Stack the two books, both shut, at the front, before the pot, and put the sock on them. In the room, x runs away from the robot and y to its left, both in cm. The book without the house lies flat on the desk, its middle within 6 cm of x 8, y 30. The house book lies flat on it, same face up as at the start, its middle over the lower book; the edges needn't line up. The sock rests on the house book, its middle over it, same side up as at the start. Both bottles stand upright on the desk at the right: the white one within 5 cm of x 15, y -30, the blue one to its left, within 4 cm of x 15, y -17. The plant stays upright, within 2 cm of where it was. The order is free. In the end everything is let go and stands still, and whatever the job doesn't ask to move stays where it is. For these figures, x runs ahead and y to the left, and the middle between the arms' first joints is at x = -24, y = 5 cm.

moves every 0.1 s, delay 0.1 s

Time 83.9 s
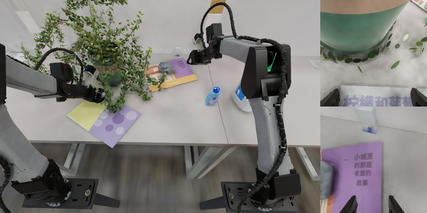C555 R541632417461576552592525532042 L430639370545568557586483452093

L500500500500500500500
L500500500
hold
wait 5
L493497502
L485493504
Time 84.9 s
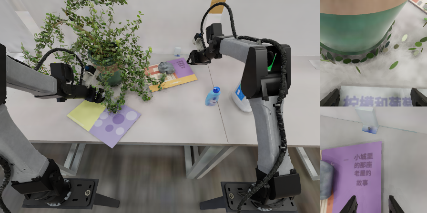C555 R541632417461576552592525532042 L430639370546568557586483452093

L486472498
L488451493501498500500
L516450482500489501500
L543453478501481501500
L563470471499474501500
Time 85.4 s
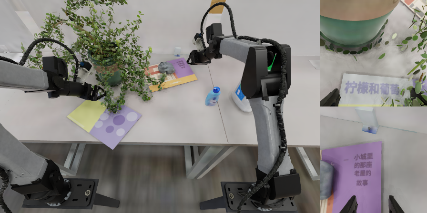C555 R541632417461576552592525532042 L436628362545572553587478457093

L566483471496468500500
L557486495496458500500
L555485516497451500500
L543488552499450499481
L533492580501451498481
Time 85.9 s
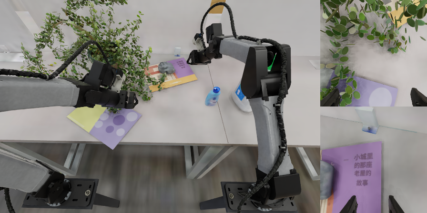C555 R541632417461576552592525532042 L471628350527583549596477486085

L513499598503457498471
L505502600503464499481
L499500590504473500479
L494498583504478500489
L489496561504484501491
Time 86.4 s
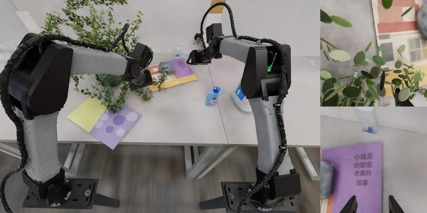C555 R541632417461576552592525532042 L481634383509586551594476524047

L488495545505488501500
L487494527505492502500
L489492521506494502500
L490489519507495502500
L491488521509495501500
